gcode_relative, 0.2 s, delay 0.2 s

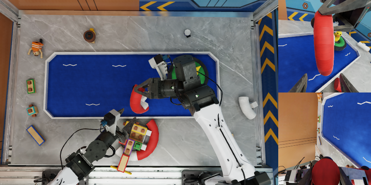R 376 -19 200, 2 87 -49, 8 -49 -87, 41. L 281 29 148, 71 -62 -32, -53 -78 33, 57. Camera 301 -10 860, 10 -1 -100, 1 -100 1

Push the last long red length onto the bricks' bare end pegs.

T1 G91 G1 X0.3 Y-0.5 Z-0.1 A0.0 B0.0 C0.0 S0.0
T2 G91 G1 X0.1 Y0.3 Z-0.1 A0.1 B0.1 C0.1 S58.3
